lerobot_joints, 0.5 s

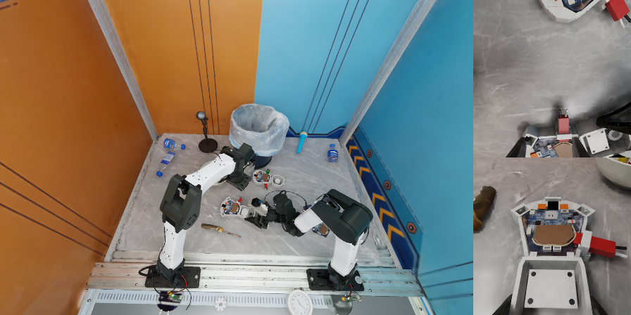R joints 40 110 29 50 -30 -16, 252 14 18, 25 86 -44, 96 -29 -1, 54. L joints -34 116 98 -62 3 2, 350 56 94, 12 -15 -98, -60 -80 5, 37. Camera -119 75 865, 64 0 -77, 1 -100 1
{"right_j1.pos": 39.7, "right_j2.pos": 109.6, "right_j3.pos": 29.1, "right_j4.pos": 50.1, "right_j5.pos": -30.1, "right_j6.pos": -15.7, "right_grip.pos": 58, "left_j1.pos": -34.3, "left_j2.pos": 115.6, "left_j3.pos": 97.9, "left_j4.pos": -62.0, "left_j5.pos": 3.1, "left_j6.pos": 2.2, "left_grip.pos": 40}

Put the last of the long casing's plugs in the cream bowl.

{"right_j1.pos": 39.6, "right_j2.pos": 110.2, "right_j3.pos": 28.6, "right_j4.pos": 47.1, "right_j5.pos": -29.7, "right_j6.pos": -15.5, "right_grip.pos": 14, "left_j1.pos": -37.6, "left_j2.pos": 120.9, "left_j3.pos": 102.7, "left_j4.pos": -70.6, "left_j5.pos": 1.0, "left_j6.pos": -2.8, "left_grip.pos": 41}
